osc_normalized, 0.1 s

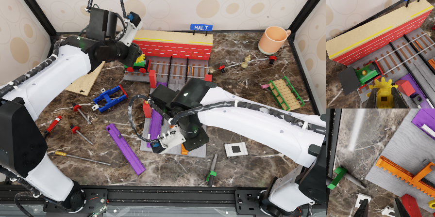R 172 -60 114, -5 -11 -99, 90 43 -9, 35. L 468 116 181, 58 -40 -71, -58 -82 -2, 20. Camera -3 5 702, 43 3 -90, 1 -100 -3

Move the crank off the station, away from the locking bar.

[-0.034, -0.029, 0.003, 0.008, 0.007, 0.075, 0.22, -0.022, -0.082, -0.034, -0.001, 0.004, -0.048, 1.00]
